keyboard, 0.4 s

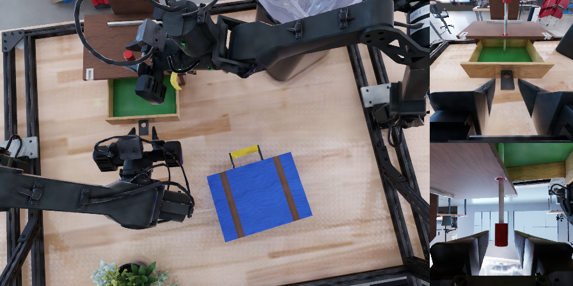R -169 509 266, -92 37 16, -17 0 -98, 33. L -161 613 134, -5 51 86, 100 -1 7, 40. Camera 697, 0 98 18, 100 0 0

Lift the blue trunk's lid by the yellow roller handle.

R> d10 r2 s2 L> d1 r5 s9
